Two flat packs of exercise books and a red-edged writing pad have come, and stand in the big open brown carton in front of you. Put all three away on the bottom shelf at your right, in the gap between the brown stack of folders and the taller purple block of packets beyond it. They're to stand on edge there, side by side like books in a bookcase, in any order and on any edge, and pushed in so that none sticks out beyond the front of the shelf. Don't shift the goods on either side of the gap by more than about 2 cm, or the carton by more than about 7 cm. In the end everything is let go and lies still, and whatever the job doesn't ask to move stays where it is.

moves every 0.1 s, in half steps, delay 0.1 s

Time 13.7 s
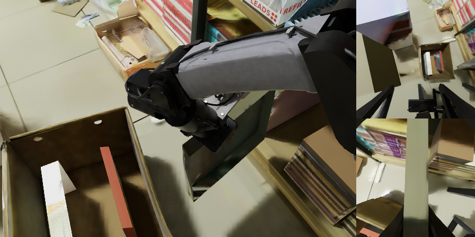C555 R524649343547583528561492421031 L399571297487587548597501524092

R548526518510528493490
R542512517508516489490
R538492508504506487490
R536478500502500486490
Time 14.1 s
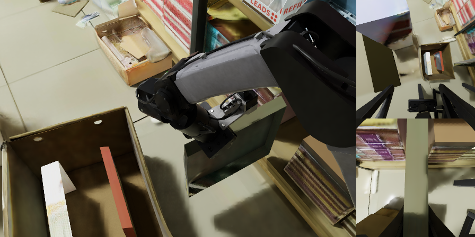C555 R526657346549584525550497413031 L399571297487587548597501524092

R534468496501496484490
R536464495500496482490
R538464494498494483490
R539464493498494483490
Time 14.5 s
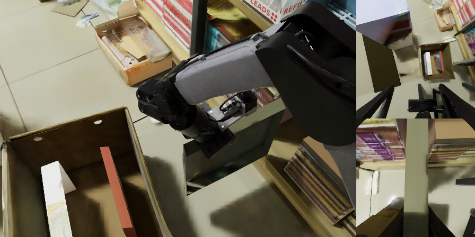C555 R526658347548584525548498413031 L399571297487587548597501524092

R538464494498494483490
R538462491497494481490
R538460494497494481490
R538460494497494481490
R538444508501488488490
R537428524504482494490
R552430536505482493490
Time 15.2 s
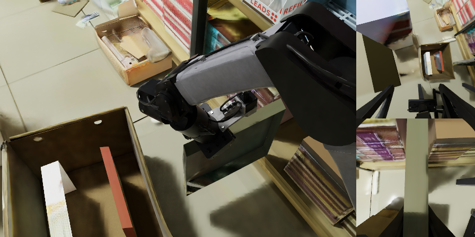C555 R526659347548584525549498413031 L399571297487587548597501524092

R563428544507484492490
R565428552512486492490
R562434556512486489490
R553442563514486488490
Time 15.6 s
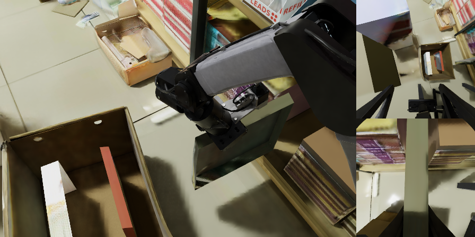C555 R533659353546586524550498413031 L399571297487587548597501524092

R543446570519486488490
R539452576520486487490
R539458576520488485490
R555462568516488483490
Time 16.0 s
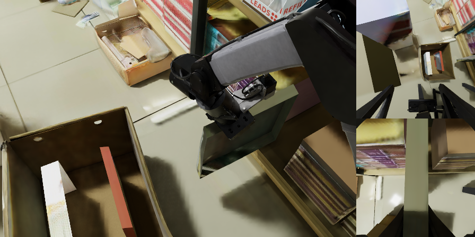C555 R537660361543586528550503414031 L399571297487587548597501524092

R570466561512490480490
R578466559512490480490
R580464560515490481490
R579466561515490481490
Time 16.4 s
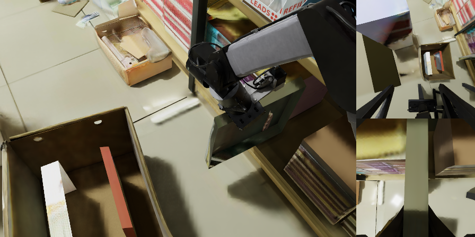C555 R544661367543586528550503414031 L399571297487587548597501524092

R576464560515490481490
R566468554513490482490
R559472549513490482490
R545476540513492482490
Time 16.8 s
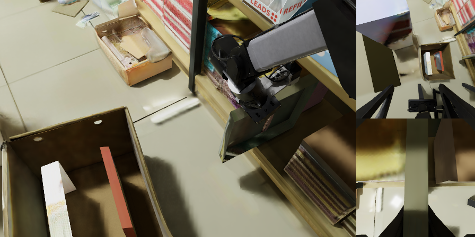C555 R554663373544585528550502414031 L399571297487587548597501524092

R534478532513492482490
R525484523510492484490
R522488516509492486490
R519488511505494488490
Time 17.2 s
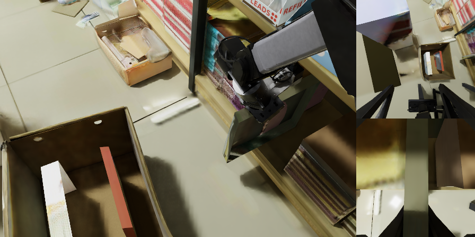C555 R555667374544585528552502415031 L399571297487587548597501524092

R517486507503494489490
R517484507503494489490
R517484507503494489490
R517484507503494489490
R517484507503494489490
R517484507503494489490
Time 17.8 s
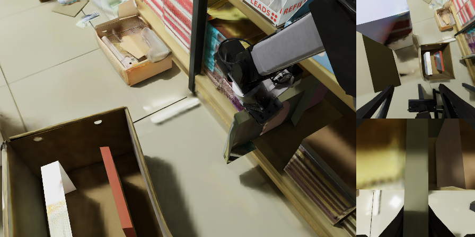C555 R555667374544585528552502415031 L399571297487587548597501524092

R517484507504494491490
R517484507504496491490
R516486505504498491490
R520490483487500489538
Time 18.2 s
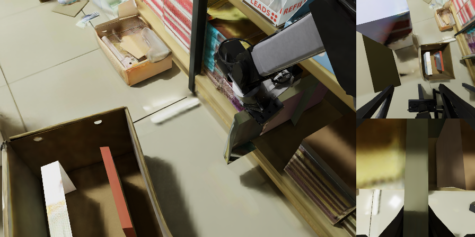C555 R555667374544585529553501415031 L399571297487587548597501524092

R526496459470502486538
R504496451473502487531
R474500441474500493500
R450504429478500496500
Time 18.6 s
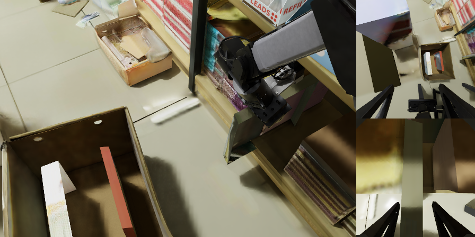C555 R558665373550583526553495415067 L399571297487587548597501524092

R430502421480502497500
R422500419483504498500
R426498417486508498500
R430506421489510501500
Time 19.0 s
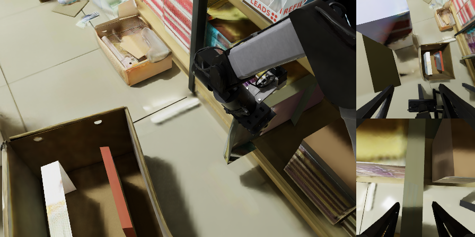C555 R546665367550583527556493417067 L399571297487587548597501524092

R428512427490512503500
R434530437494512505500
R441544447496514509500
R459550456496514509500
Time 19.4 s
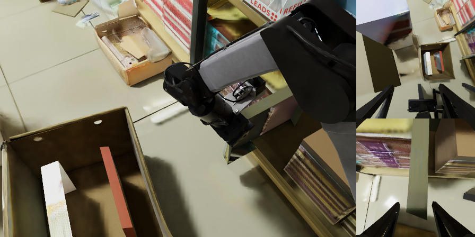C555 R533667360548582530556497417067 L399571297487587548597501524092

R468548469497512511500
R476534479497510511500
R478520480495508512500
R482512478491506509500
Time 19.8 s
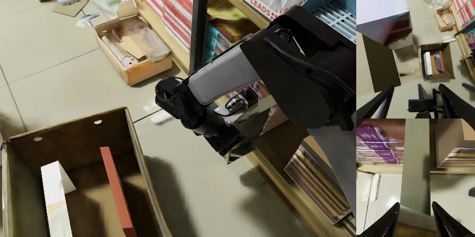C555 R531671360548582531554500416067 L399571297487587548597501524092

R485512476490506507500
R486512473489506505500
R486510473489506505500
R486510473488504506500
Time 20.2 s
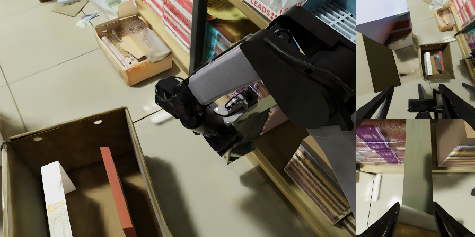C555 R531671360547582531553502415067 L399571297487587548597501524092

R488512472487504505500
R488512472487504505500
R488512472487504505500
R490512471487504505500
R490512471487504505500
R493512472487504505500
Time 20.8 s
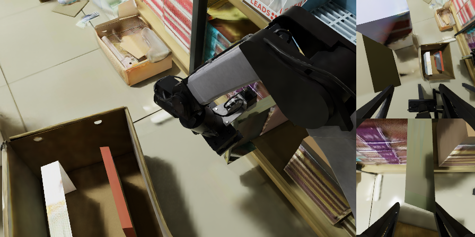C555 R530671360547582532553503415067 L399571297487587548597501524092

R494512471486504503500
R494512471486504503500
R494512471486502503500
R496510471486502503500
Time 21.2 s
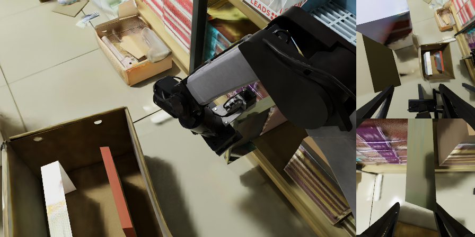C555 R530671360547582532552503415067 L399571297487587548597501524092

R496510471486502503500
R496510471486502503500
R496510471486502503500
R496510471486502503500
R498510474487502502500
R502506479489502501500
